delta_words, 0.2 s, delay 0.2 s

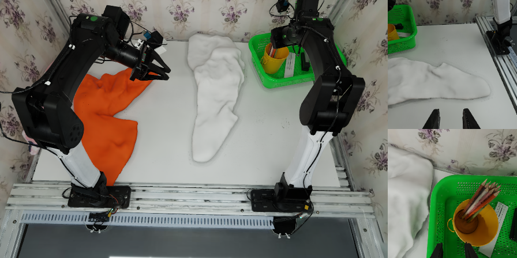R 312 626 697, -11 74 66, 97 -8 24, 21. L -77 548 464, 86 50 -10, -11 -1 -99, 22. Camera 839, 1 89 45, 100 -1 0

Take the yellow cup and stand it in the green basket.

done
